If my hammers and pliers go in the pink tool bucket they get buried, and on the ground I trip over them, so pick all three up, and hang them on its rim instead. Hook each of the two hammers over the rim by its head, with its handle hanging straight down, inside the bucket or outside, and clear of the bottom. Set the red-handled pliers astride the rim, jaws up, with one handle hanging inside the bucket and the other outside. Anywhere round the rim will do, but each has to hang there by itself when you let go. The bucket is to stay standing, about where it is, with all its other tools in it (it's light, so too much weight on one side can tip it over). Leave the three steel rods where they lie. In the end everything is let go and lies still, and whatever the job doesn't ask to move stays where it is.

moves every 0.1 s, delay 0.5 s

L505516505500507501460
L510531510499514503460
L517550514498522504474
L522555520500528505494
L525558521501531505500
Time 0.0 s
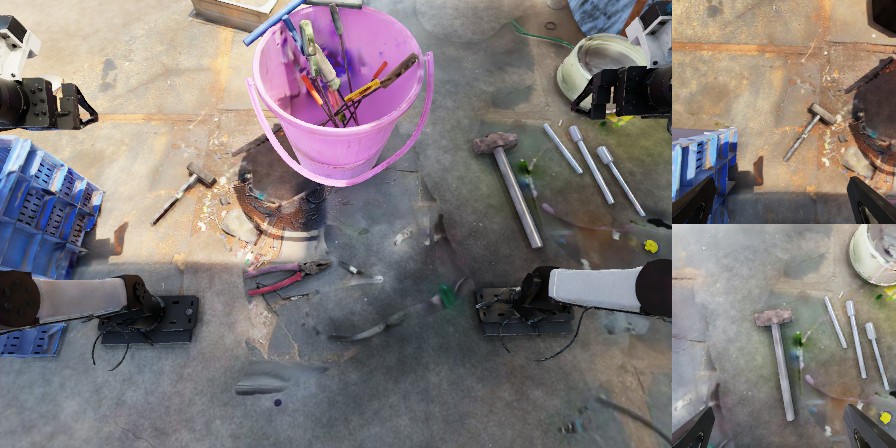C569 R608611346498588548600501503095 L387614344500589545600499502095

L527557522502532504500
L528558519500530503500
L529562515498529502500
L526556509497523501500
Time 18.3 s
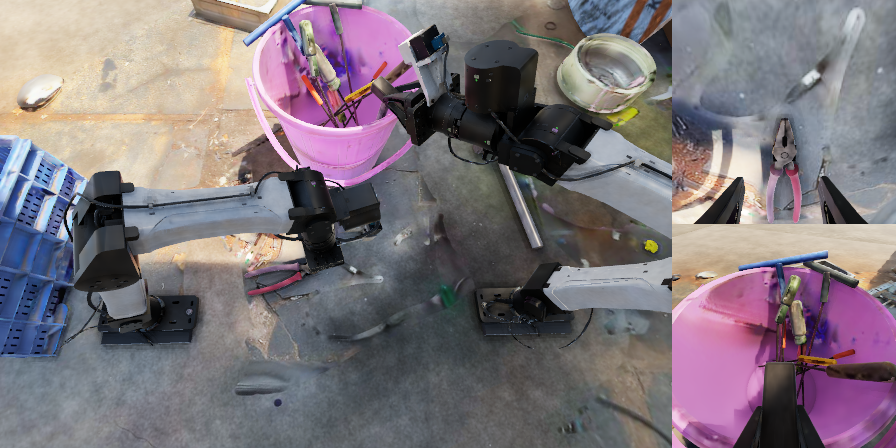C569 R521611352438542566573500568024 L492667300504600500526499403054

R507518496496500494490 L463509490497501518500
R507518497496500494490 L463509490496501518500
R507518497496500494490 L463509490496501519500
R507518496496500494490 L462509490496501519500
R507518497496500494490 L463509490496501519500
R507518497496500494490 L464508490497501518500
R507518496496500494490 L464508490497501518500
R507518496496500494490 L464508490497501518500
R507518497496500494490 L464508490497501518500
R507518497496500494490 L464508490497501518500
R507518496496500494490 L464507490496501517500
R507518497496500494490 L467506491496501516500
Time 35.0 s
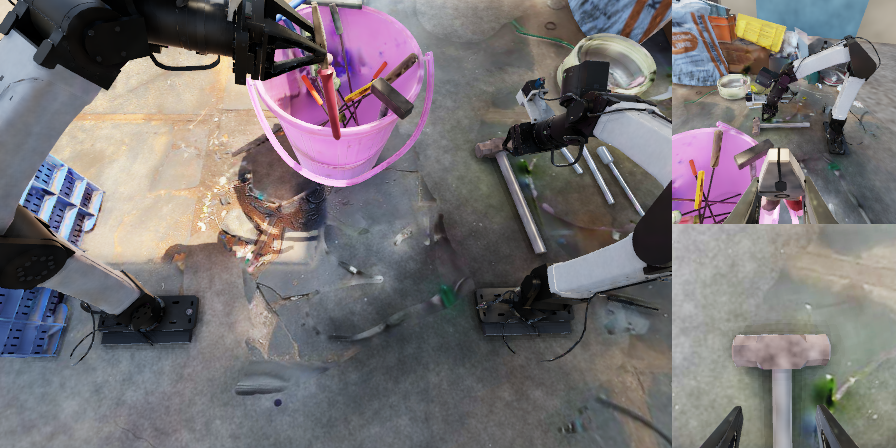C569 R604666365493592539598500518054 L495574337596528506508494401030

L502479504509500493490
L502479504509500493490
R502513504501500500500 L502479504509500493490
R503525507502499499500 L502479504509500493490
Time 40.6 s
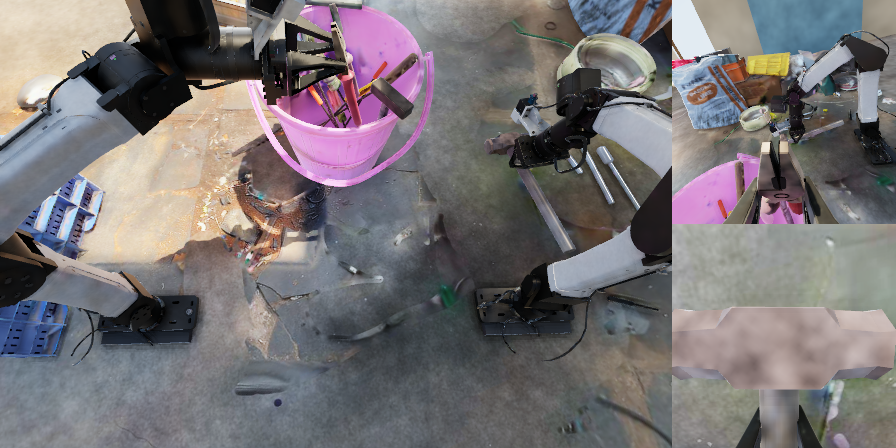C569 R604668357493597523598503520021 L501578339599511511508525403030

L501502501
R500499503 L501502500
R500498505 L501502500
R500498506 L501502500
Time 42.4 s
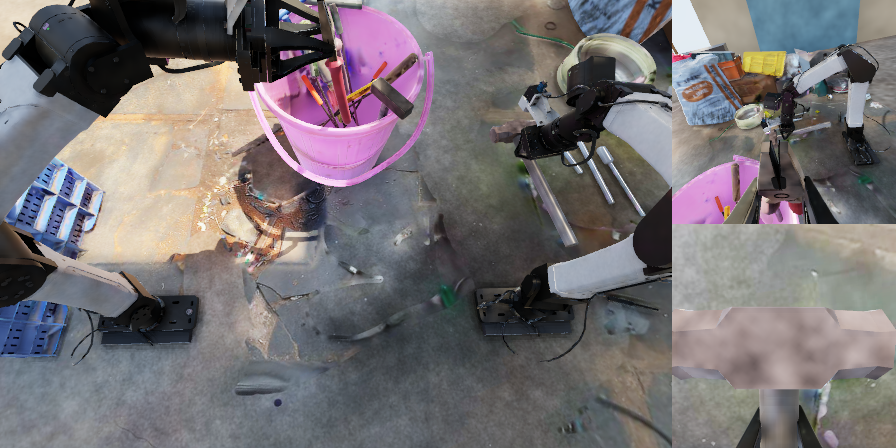C569 R604664358493596527598501520021 L497568333598516509506519402030

R500498506 L505509504497499502490
R500498506 L505509504497499502490
R500498506 L505509504497499502490
R501498506 L505509504497499502490
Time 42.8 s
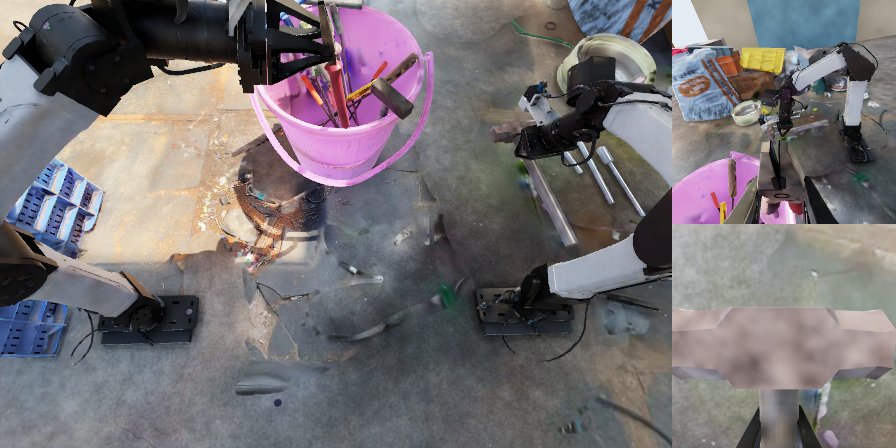C569 R604664358493596527598501520021 L497569333598517509506518402030

R501498506 L505509504497499502490
R500498505 L505509504497499502490
R500498505 L505508504497499502490
R501498505 L503506504498499501490
R500498505 L501503502
R500498505
R501498506
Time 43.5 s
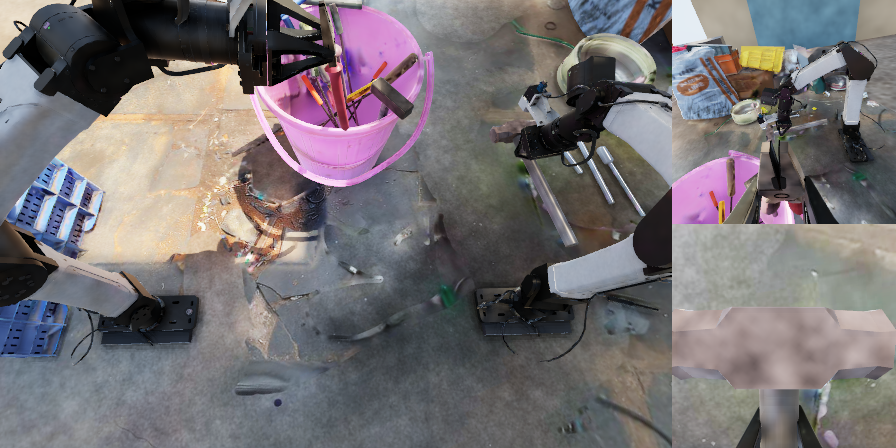C569 R604664358493596527598501520021 L497570333598517509506517402030

R501498505
R501498506 L501506502498500501490
R500498506 L502513504497500503490
R500498505 L504519506496500504490
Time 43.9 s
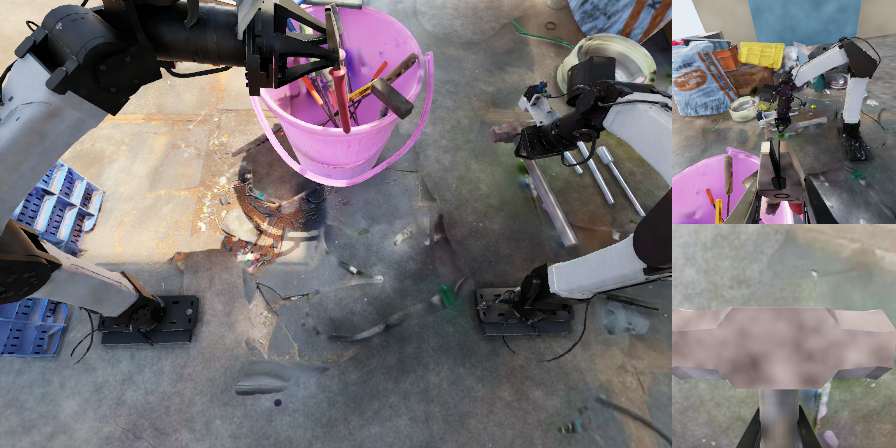C569 R604664358493596527598501520021 L499571334598519509506515401030

R501498506 L505526507495500505490
R501498506 L506530508494500506490
R500498505 L506532508494500506490
R500498505 L507535510495500505490
R500498505 L508537511497500505490
R501498506 L508542510498500505490
R501498506 L508544510501500504490
R501498505 L507546507502500503490
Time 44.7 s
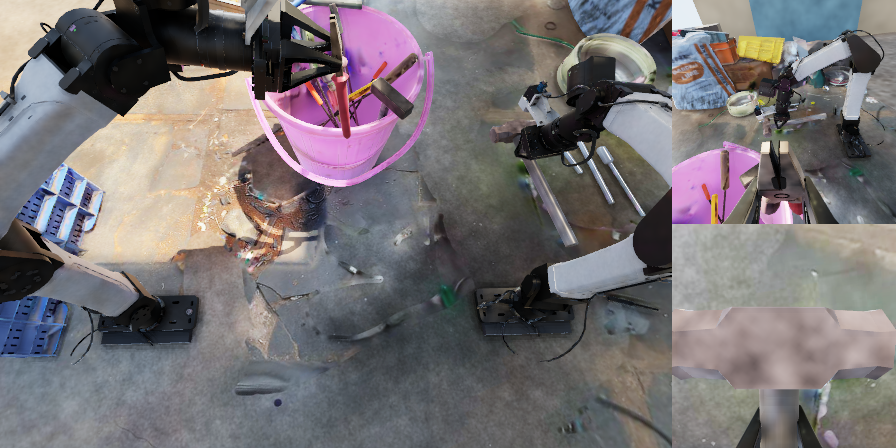C569 R604664358493596527598501520021 L500576335597522508506512401030

R500498505 L506545505503501503490
R500498505 L504526503505501500490
R501498505 L502518501504501500490
R500498505 L501516500503502500490
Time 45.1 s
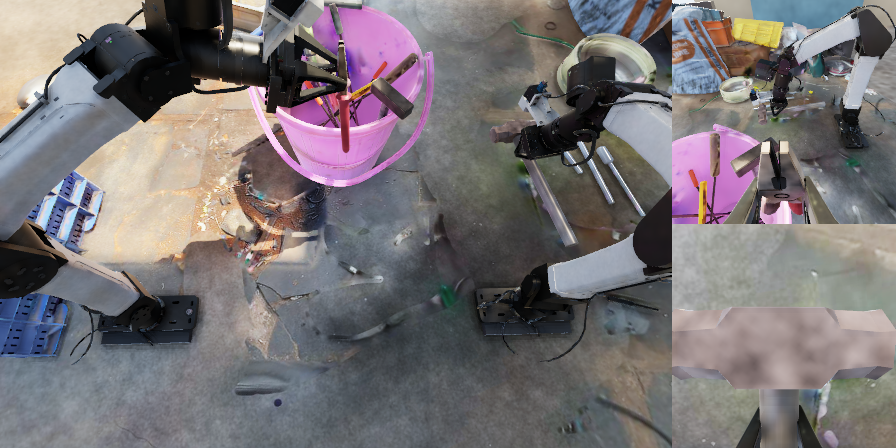C569 R604664358493596527598501520021 L502587338596528507506507400030

R500498505 L499520498501502502490
R500498505 L499522497500502503490
R500498505 L499519497
R500498505 L499518497499501502490
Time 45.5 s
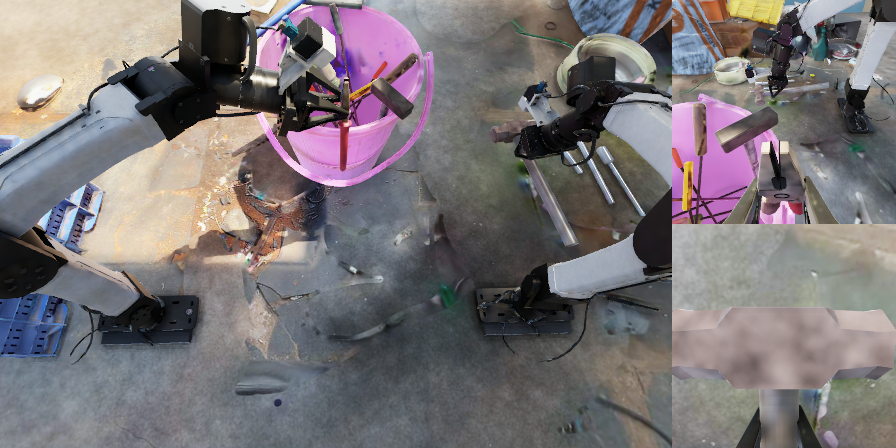C569 R604664358493596527598501520021 L503602339594534507506504400030

R501498505 L498517496499502502490
R501498504 L498515496498502503490
R500499502 L498516495497501504490
L497519495496501505490
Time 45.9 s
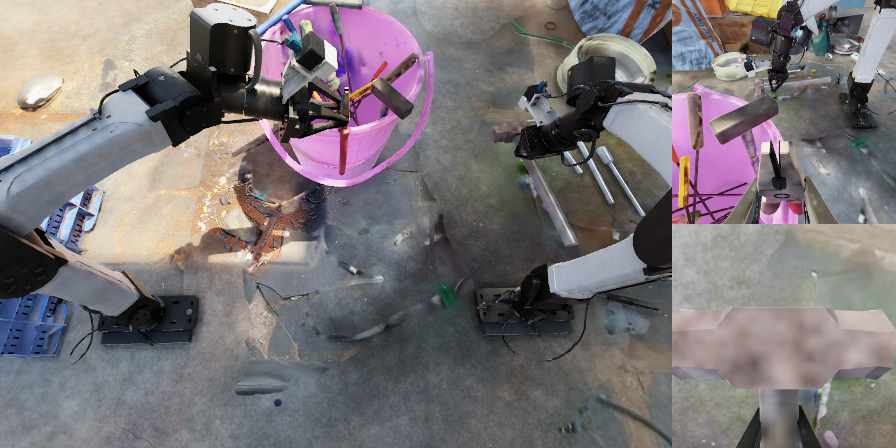C569 R604664358493596527598501520021 L503607340593535507506505400030

L497522495495501505490
L497522495495501505490
L497522495495501505490
L497521496495501505490
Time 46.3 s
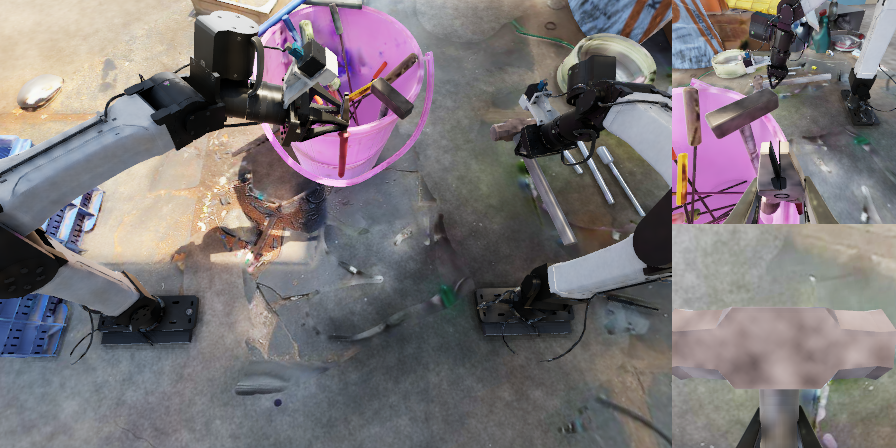C569 R605663359493596529598501520021 L503609340593536507506505400030

L496521496495501505490
L496520496495500506490
L496520496494500506490
L496520496494500506490
L496520496494500506490
L496520496494500506490
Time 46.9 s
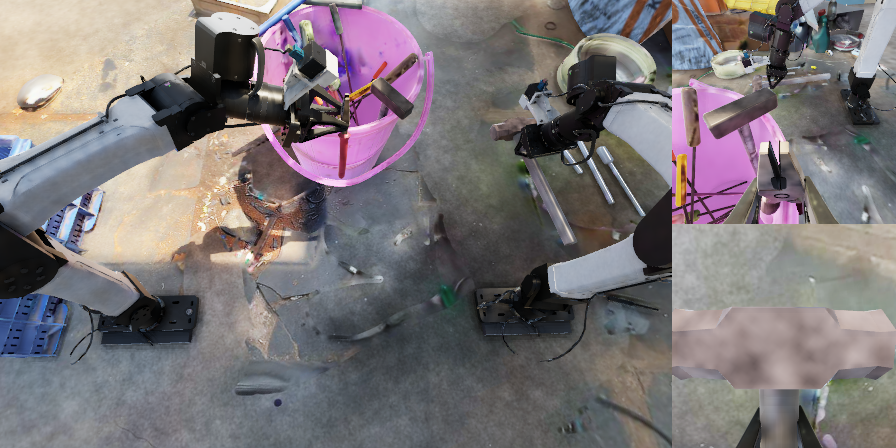C569 R605663359493595529598501520021 L503610339593536507505506400030

L496520496494500506490
L496520496494500506490
L496519497494500505490
L496519497494500505490
L496518497494499505490
L496518497494499505490
L496518497494499505490
L496518497494499505490
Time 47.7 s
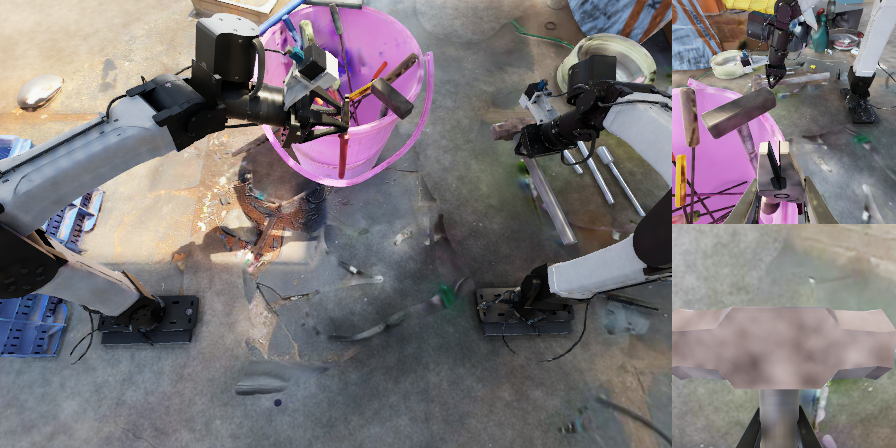C569 R605663360493595529598501520021 L503610339593536507505507400030

L496518497494499505490
L496518497494499506490
L496518497494499506490
L496518497494500506490
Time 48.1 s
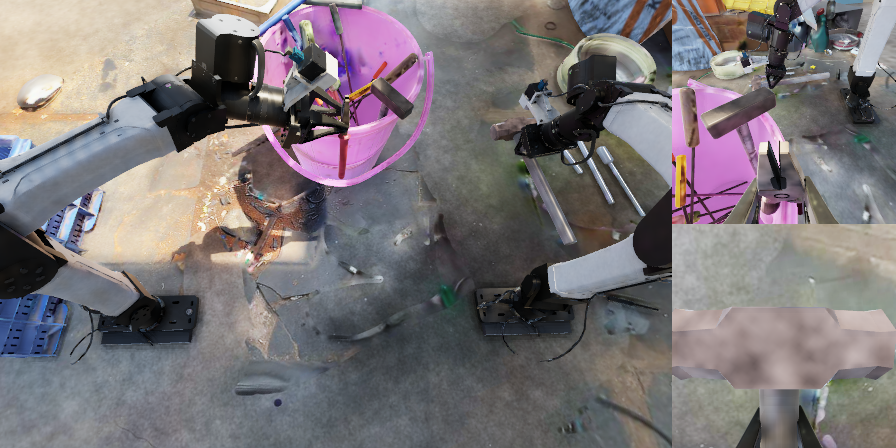C569 R605663360493595529598501520021 L503610339593535507505507400030

L496518497494499506490
L496518497494499506490
L496518497494499506490
L496518497494500506490
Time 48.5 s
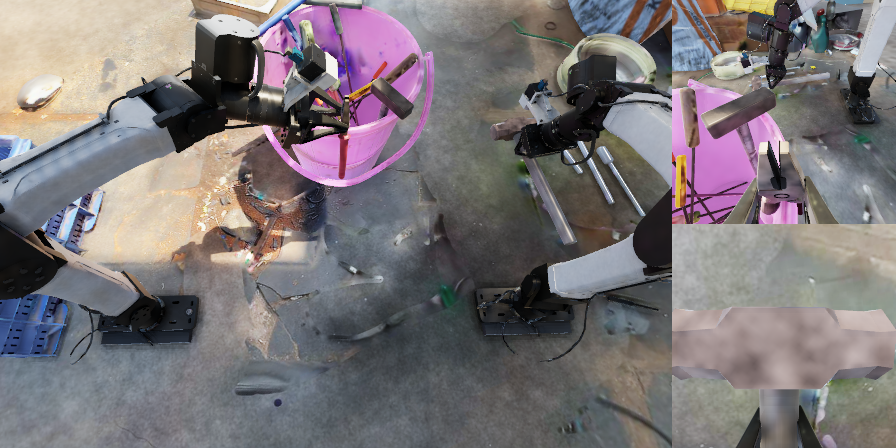C569 R605663360493595529598501520021 L503610339593535507505507400030

L496518497494500506490
R490487503503496504490 L499507499497500503524
R479475505506492507490 L501496500500500501524
R465455508511488511490 L501496500500500500521
R455437510515484514490 L503491502
R447423511519482515490 L486480501497497500523
R445417512522482516490 L469471498492494502523
R446419506522484515490 L463456493482483502512
R447422501520485515490 L463441490476472500500
R447426494518486515490 L477443483472468498500
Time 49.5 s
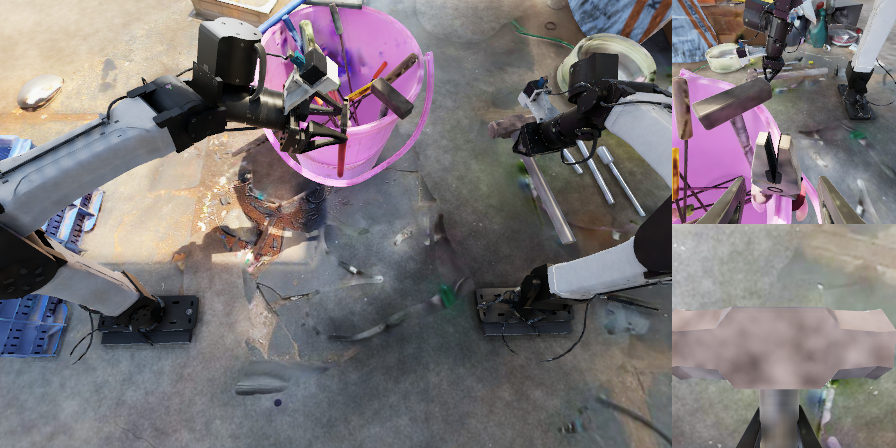C569 R599658360487594533597505525021 L502612338592538506504504400052

R447426491518487515490 L487455481470467498500
R446426487519487515490 L495470480468467497500
R444424484520488516490 L496477484468466496500
R443425480520487516490 L495477486469464494500
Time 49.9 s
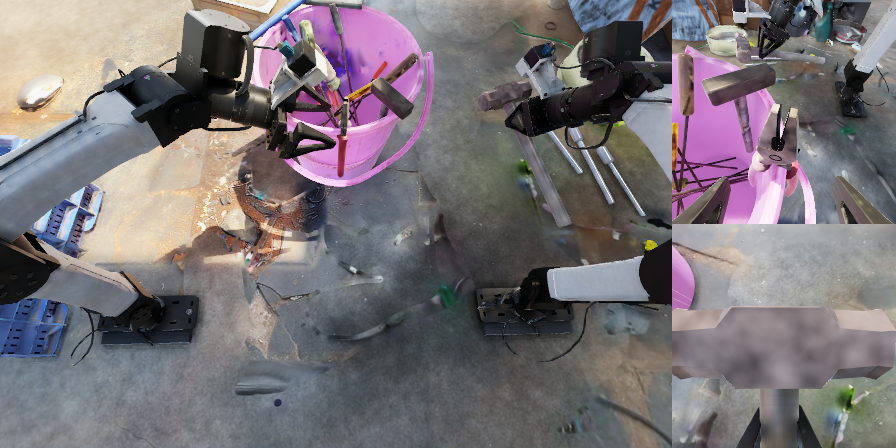C569 R587639362473584546592508539021 L496609337589544508513491401075

R443425477520487517490 L494471486471463491500
R445427474519488518490 L494472482471463489500
R448428473518489519490 L494475480471463488500
R449429473518492520490 L496479477474467489500
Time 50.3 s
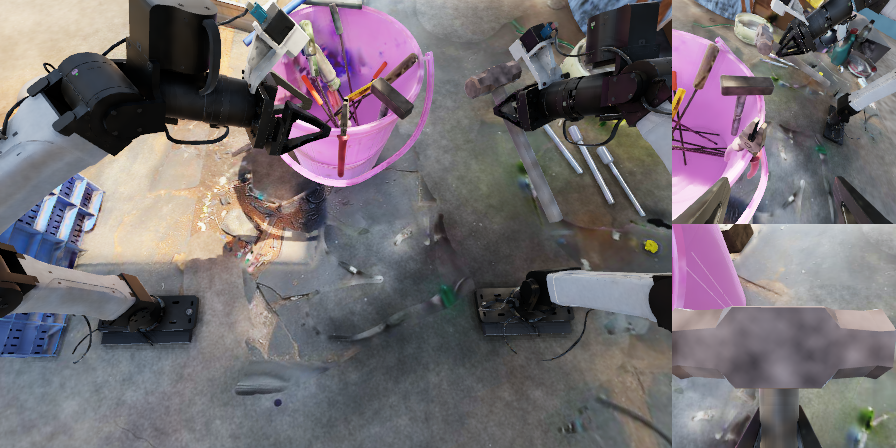C569 R571623356459575552585510552021 L493596328584550521543462418075

R449428475519494521490 L498481476477471489500
R446434476518496521490 L500482481482476489500
R443439479517497523490 L502486487486480490500
R439449480515499523490 L505490495491485492500
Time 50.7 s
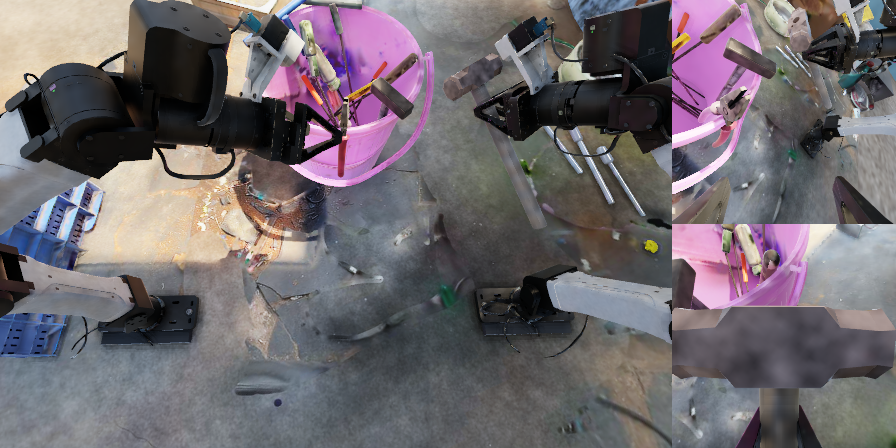C569 R557613345446567551576514563021 L494593320579554529560442446075

R437459481512500524490 L509492500495489494500
R441472482509501521490 L508492504498493495500
R446479483506501519490 L506491506500495496500
R455480489506502516490 L504489506501496496500
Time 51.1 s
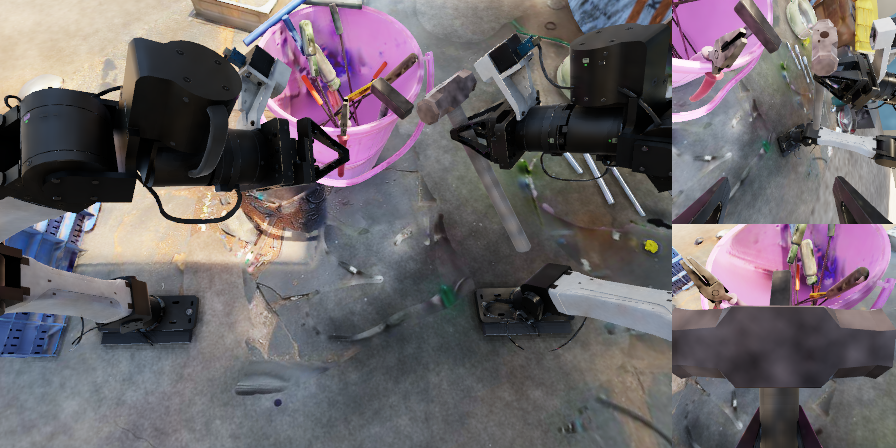C569 R542606329435562544566518573021 L495591308575557533565429475075

R459480494506502515490 L503487506502497496500
R466472506507505517490 L503487505503498496500
R471466515508506518490 L503487505503498496500
R475461521509508519490 L503488505503498496500
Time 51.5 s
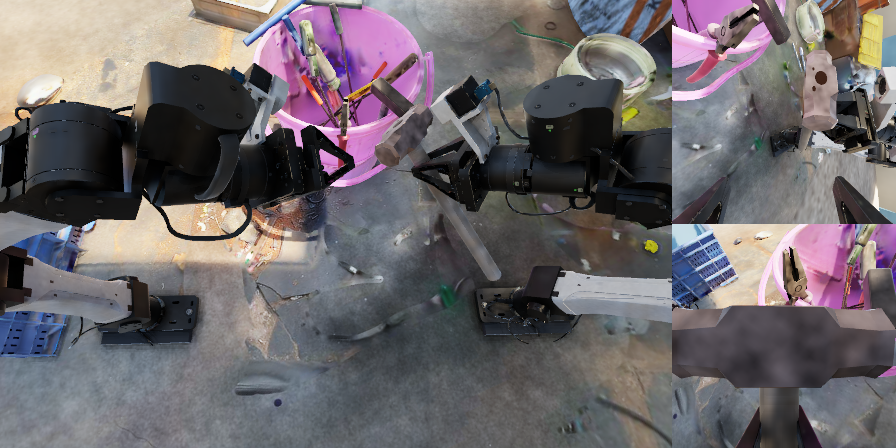C569 R526608313427558535555521581021 L497592306573558535566426486075

R475458522510508519490 L503488505503498496500
R475459521510507519490 L503488505503498496500
R476460520510506518490 L503488505503498496500
R476461519510506518490 L503488504502498496500
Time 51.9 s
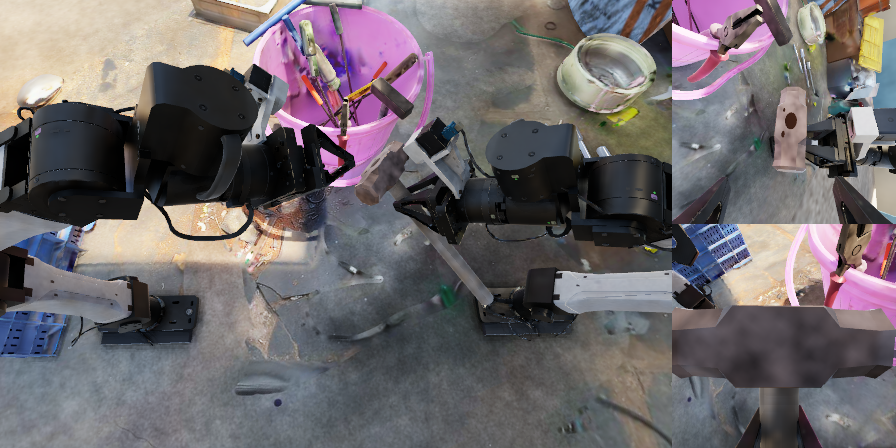C569 R521614304427562528551523583021 L497592306573558535566425488075

R476461519510506517490 L504488504502498496500
R476461519510506517490 L504488504502499496500
R477461519510506517490 L503488504503499496500
R476461518509505517490 L503488504503499496500
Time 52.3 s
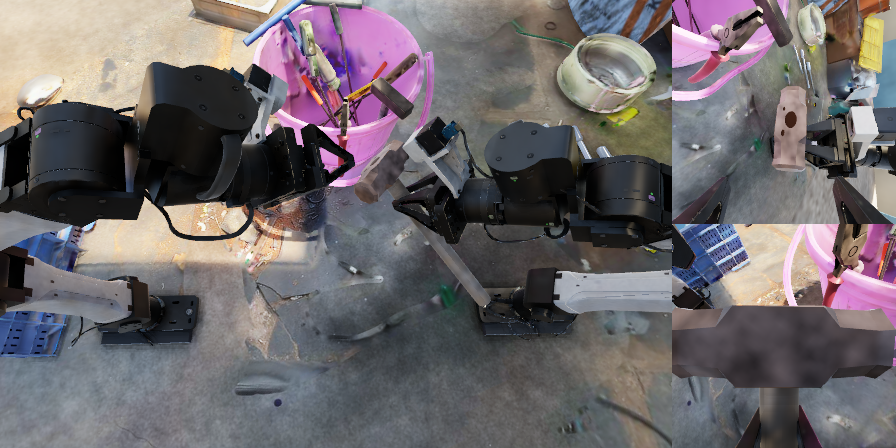C569 R521613305427561530552523582021 L497592306573558536566426488075

R476461518509505517490 L503488504503499496500
R476461518509505517490 L503488504503499496500
R476461518509505517490 L504488504503499496500
R476461518509505518490 L503488504503499496500
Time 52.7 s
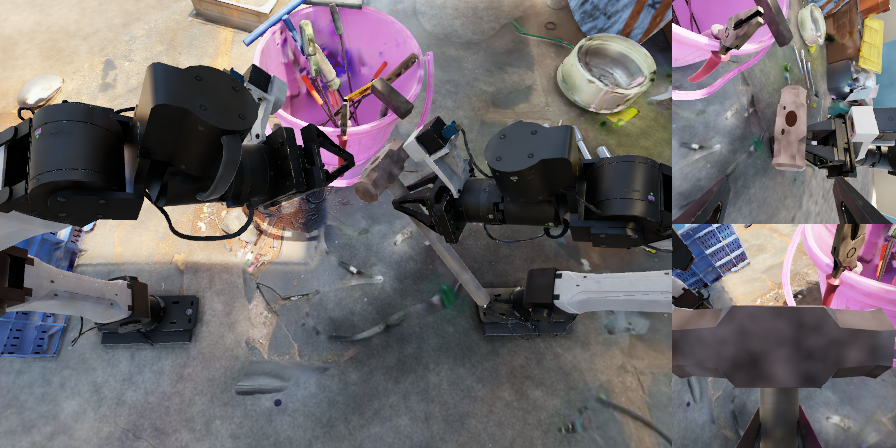C569 R521613305427561530553523582021 L497592306573558536566425488075

R476461518509505518490 L503489504502499497500
R477460517509505518490 L503490503502499497500
R479461515509504517490 L503490503502499497500
R479461515509504517490 L503493503
R480461515509504517490 L503493503
R480461515509504517490 L503493502
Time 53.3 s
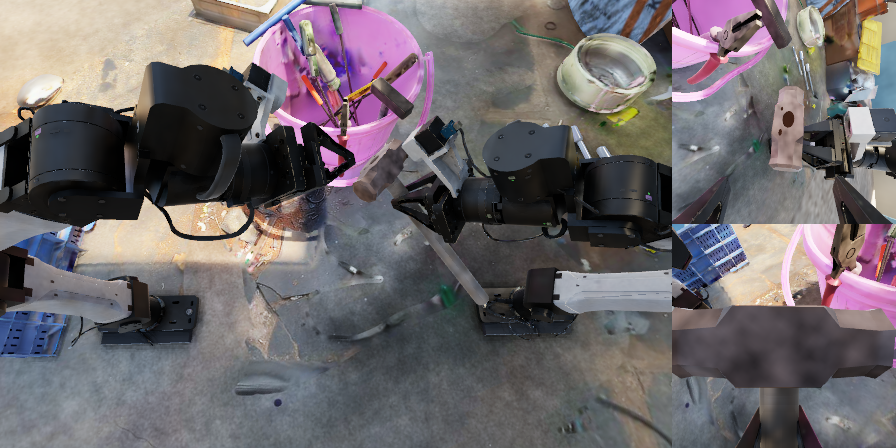C569 R520614305427561531553523582021 L497592307573558536565425488075

R480462515508504517490 L503493502
R480462515508504517490 L503493502
R479462515508504517490 L503493502
R479462514508504517490 L503493502
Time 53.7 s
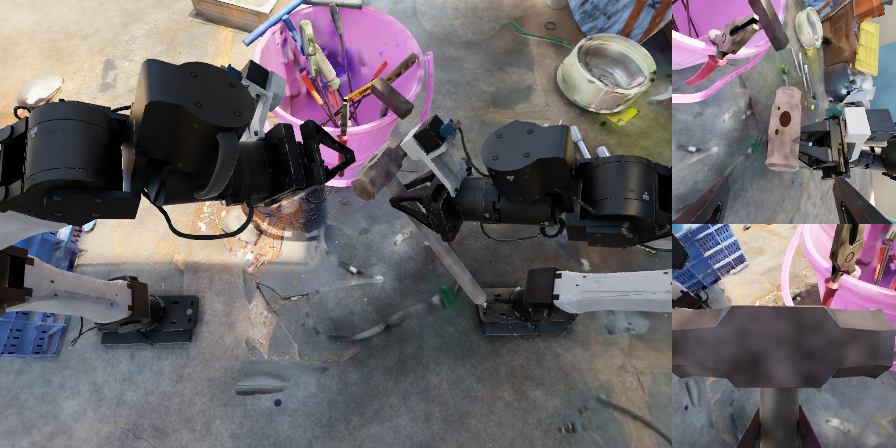C569 R520613306427561531553522581021 L497591307573557537565425488075

R479462514508504517490 L503494502
R479461514508504517490 L502496501
R480462515508504517490 L502499501
R480462515509504517490
R480461515509504517490
R479461514509504517490
R480462515508504517490
R480461515508504517490 L512504504502501497500
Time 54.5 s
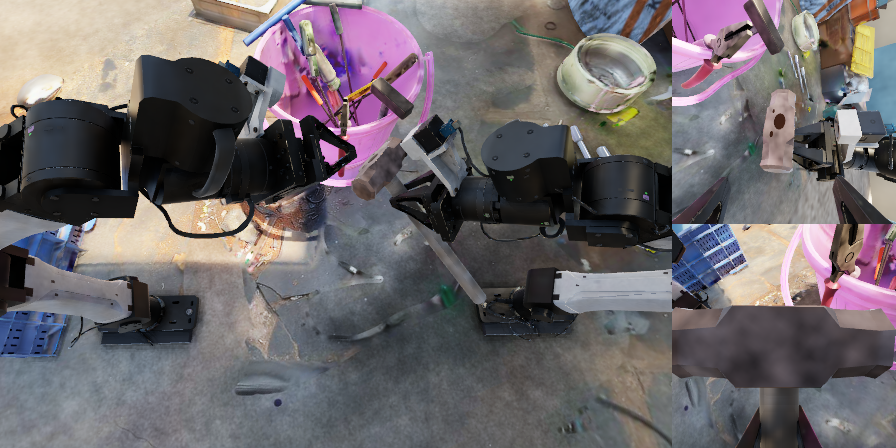C569 R520613306427561531554522581021 L497589307574555538563424488075

R480461514508504517490 L523507507504502493500
R479461514508503517490 L531519510505503493500
R479462514508504517490 L533527511504503495500
R479462514508504517490 L532524512503503496500
R479461513508503517490 L531519512502503497500
R480462515508504517490 L525514511501502498500
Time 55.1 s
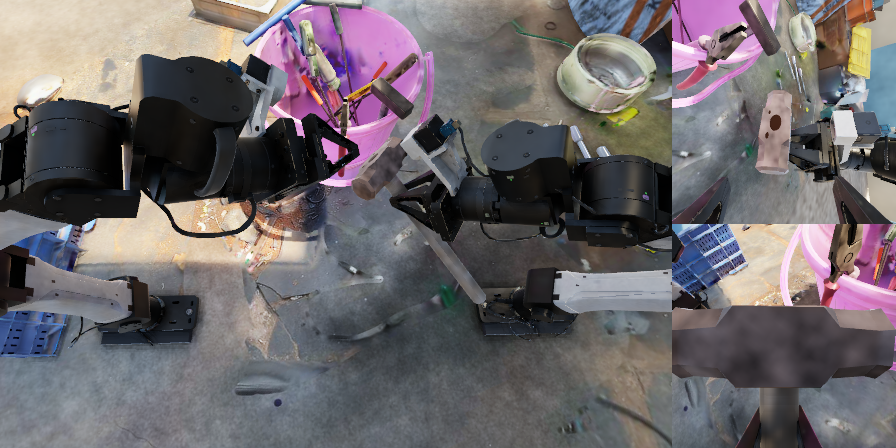C569 R520613306427561532554522581021 L499589308576553538561422487075

R479461514508504517490 L520513511
R479462514508504517490 L513511509
R479461514508504517490 L510509507500501500500
R480461514508504517490 L505506505
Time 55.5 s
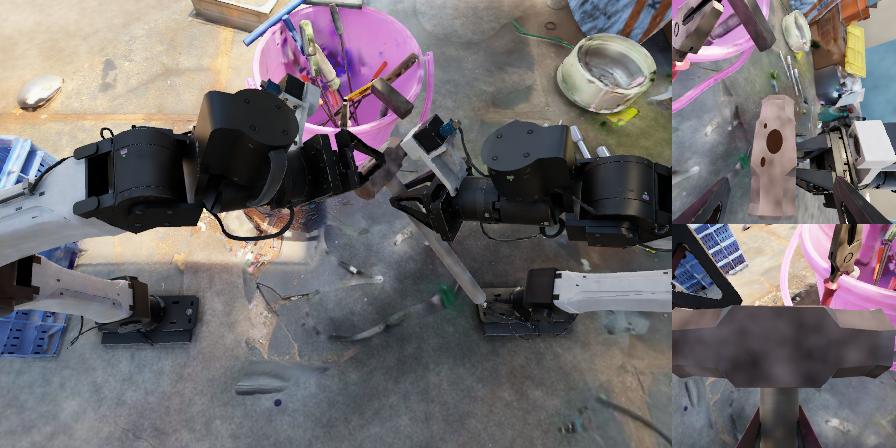C569 R520613306427561532554522581021 L509598310578550538559421483075

R480461515508504517490 L502505503
R480461514508504517490 L501503503499502501460
R480461514508504517490 L500502502500502501460
R479462514508504517490 L500502502500502501460
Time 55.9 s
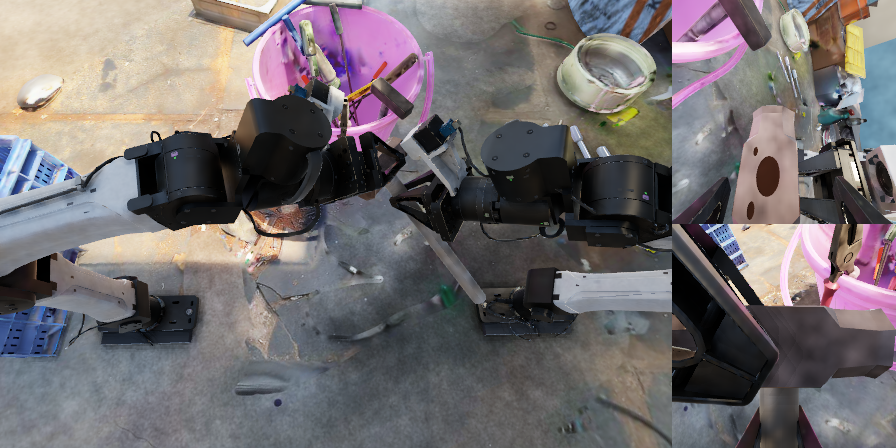C569 R520613306427561532554522581021 L515601313578549539558420483075

R480462513508503516490 L502497500500502498463
R480462513508503516490 L502497500500502498464
R480462513508503517490 L502497500500502498464
R480462513508503517490 L502497500
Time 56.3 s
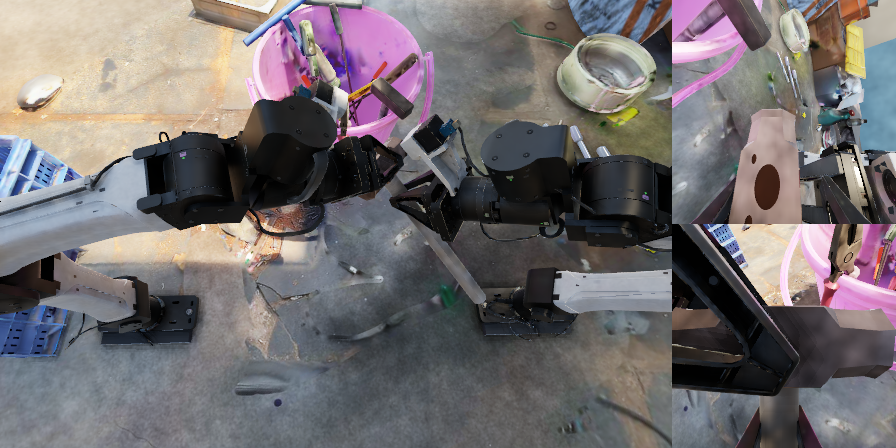C569 R520613306427560532554522581021 L516603314578550539559421483047

R480463513508503516490 L502497500
R479463513508503516490 L502497500
R479463513508503516490 L502497500
R479463512508502516490 L502498499
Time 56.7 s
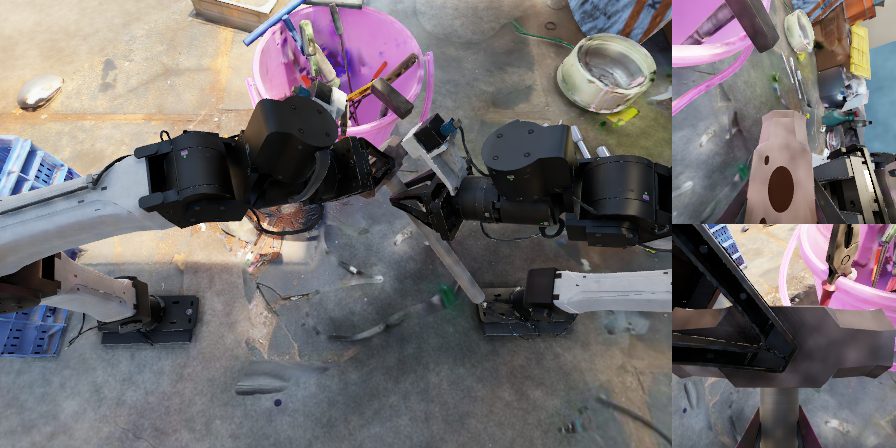C569 R520613306427560532554522581021 L515604314577550539560422483037

R479463512508502516490 L502498499
R479463512508502516490 L502498499
R479463512508502516490 L502498499
R480463512508502516490 L502498499
R479463512508502516490 L502498499
R480463511507502516490 L502498499
R479463511507502516490 L502498498
R479463511507502516490 L502499498
R479464511507502516490 L502498498
R480464511507502516490 L501498499
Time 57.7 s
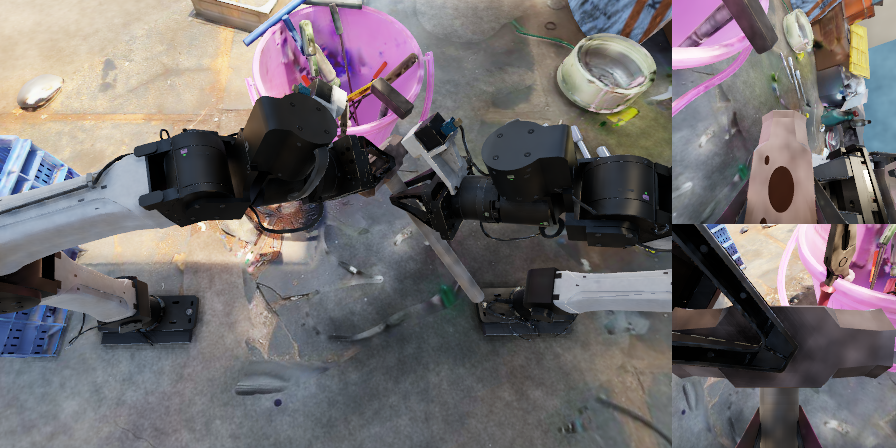C569 R520613307427560533555522581021 L515603315577550539560422483037

R480463511507502516490 L501499498
R479464511507502516490 L502499498
R479464511507502516490 L501499498
R479464511507502516490 L501499498
R479464510507502516490 L501498498
R479464510507501516490 L501499498
R480464510507501516490 L501499499
R480464510507501516490
R480464509507501516490 L501499499
R484480508505501510490 L502478499501500492490
R488495506503501504490 L502458500503499485490
R494510504501500497490 L501438501505499479490
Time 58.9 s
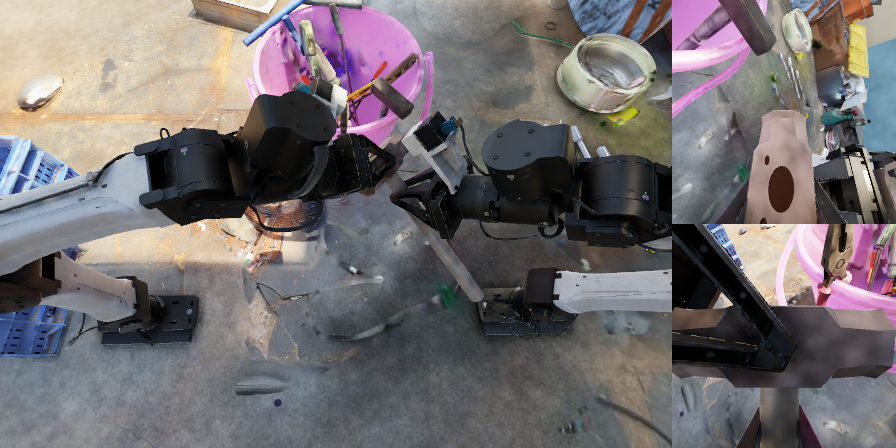C569 R520613307427560534555521580021 L515603315578550539559421482037

R500524502498500491490 L499418501507499472490
R504532500497500487529 L497405501509498468490
R509541498496500484529 L495391501510498463490
R512547496495500481524 L494385500510498461490
R520566494492500473500 L494374501511497457490
R537567490490501468500 L486359504515497456490
R552563486489502464500 L478346507519497455490
R562547492490506468500 L465330508527494458490
R565530499492509474500 L452315509535492459490
R561522510493514479500 L443303503540490459490
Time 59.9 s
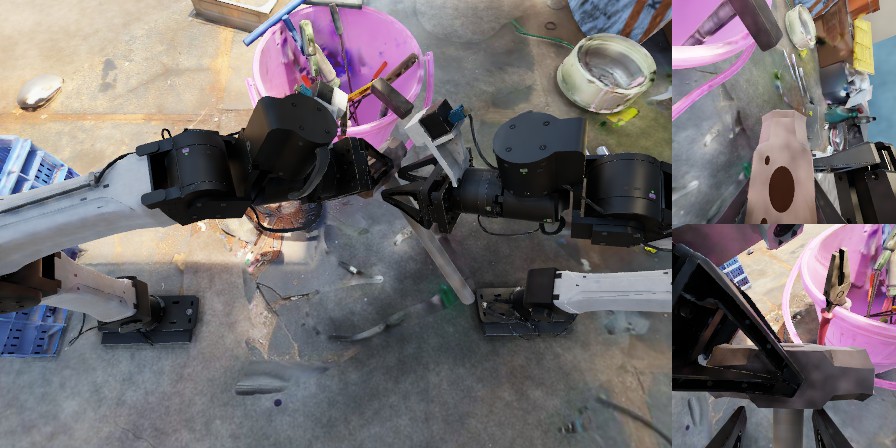C569 R518607308423553536554523581049 L515605315577552537561423481036

R555523519492517481500 L436299497542489457490
R544530523491517481500 L427301492541488457490
R536536524490516482500 L421304489540488457490
R528540519490513483500 L416307489539488456490
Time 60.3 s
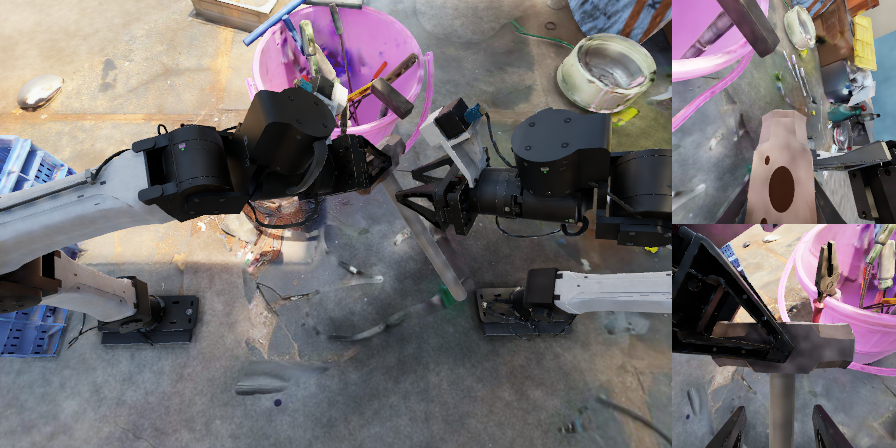C569 R524604307425555537556522580049 L514603316576552539563426475036

R523539516490511485500 L411309492538487454490
R515546508488507483500 L404312497537485451490
R509551504487504482500 L398313501535483449490
R504559500485502480500 L393314503535483447490
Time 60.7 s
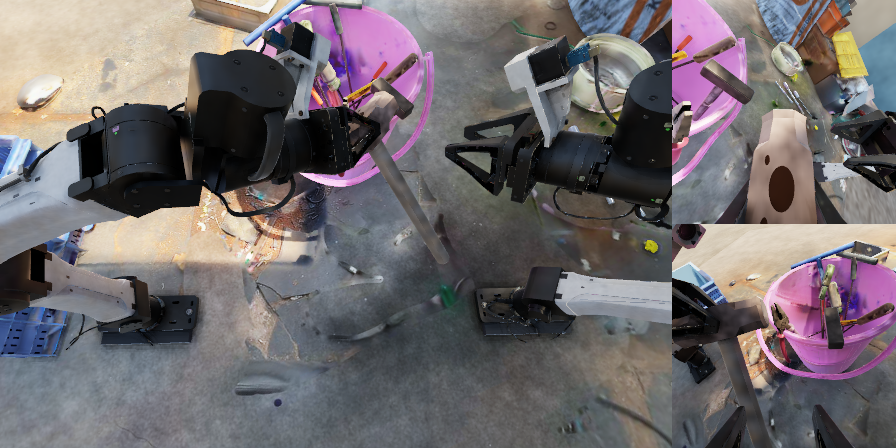C569 R537588315427544552566525571049 L507585318576540551564437455036

R504562499485501479500 L389312503536483444490
R504563499485501479500 L382315504539481445490
R503563500485501479500 L376317500542480447490
R503564500484501478500 L376329497544480452490
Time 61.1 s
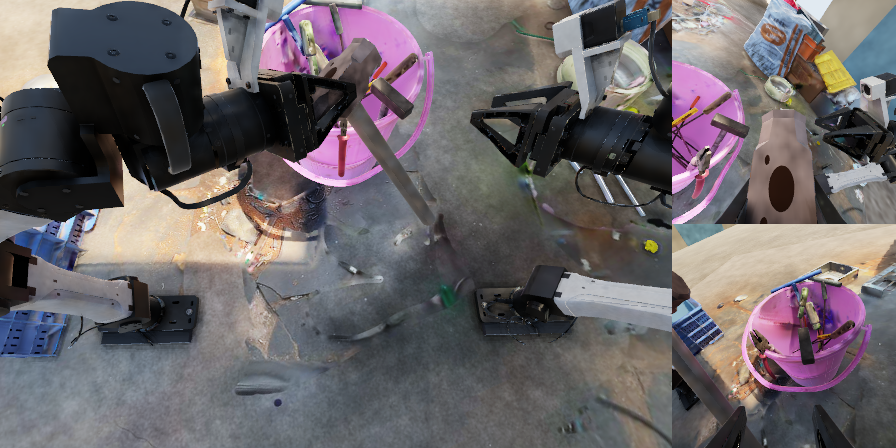C569 R543582320430537561571526565049 L499567316577525559563451439036

R503564500484501478500 L378340493546481457490
R503564499484501478500 L394364493542484464490
R504564498484501479500 L412387493538486471490
R504564498484501479500 L439412490532492476490
